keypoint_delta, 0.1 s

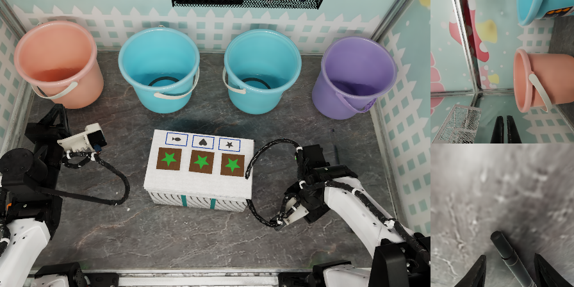R 276 853 204, 5 100 2, -59 1 81, 52. L -329 633 366, -1 3 100, -2 100 -3, 0. Camera 873, 4 91 42, 100 -5 0

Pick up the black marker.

R500501500496500505501499498 L500500500500500500500500500
